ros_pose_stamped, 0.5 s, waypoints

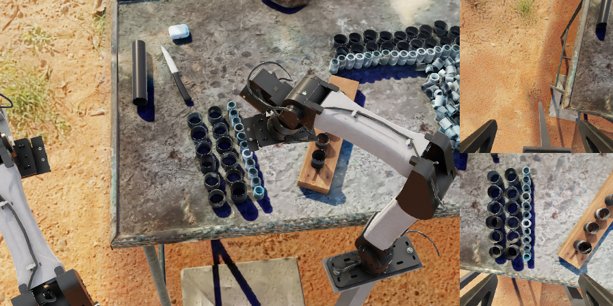R 265 -152 206, 39 -1 -92, -3 -100 -1, 91. L 281 362 295, 46 1 -89, 3 -100 0, 92. Camera -361 130 1255, 50 -15 -86, -28 -96 0
right_pose: {position: {x: 0.2647, y: -0.1520, z: 0.2061}, orientation: {x: 0.980, y: -0.016, z: 0.198, w: 0.000}}
right_gripper: {position: 0.0915}
left_pose: {position: {x: 0.2809, y: 0.3620, z: 0.2951}, orientation: {x: -0.972, y: -0.014, z: -0.235, w: 0.003}}
left_gripper: {position: 0.0920}

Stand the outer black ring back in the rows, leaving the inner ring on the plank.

right_pose: {position: {x: 0.2646, y: -0.1538, z: 0.2104}, orientation: {x: 0.979, y: -0.013, z: 0.204, w: -0.002}}
right_gripper: {position: 0.0920}
left_pose: {position: {x: 0.2808, y: 0.3618, z: 0.2953}, orientation: {x: -0.972, y: -0.013, z: -0.235, w: 0.002}}
